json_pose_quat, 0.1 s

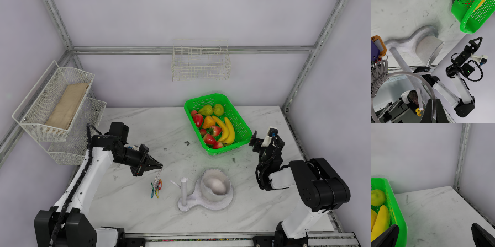R 424 -325 153, 95 -30 -6, -30 -95 3, 92. L 233 149 225, 5 -80 -60, 65 -43 63, 4. Camera -127 58 889, 65 -1 -76, -1 -100 0
{"right": {"position": [0.424, -0.325, 0.153], "rotation": [0.112, 0.720, -0.100, 0.678], "gripper": 0.092}, "left": {"position": [0.233, 0.149, 0.225], "rotation": [0.427, 0.836, 0.317, -0.135], "gripper": 0.004}}

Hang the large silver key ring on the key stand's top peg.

{"right": {"position": [0.424, -0.325, 0.154]}, "left": {"position": [0.219, 0.144, 0.236], "rotation": [0.456, 0.781, 0.384, -0.185], "gripper": 0.000}}
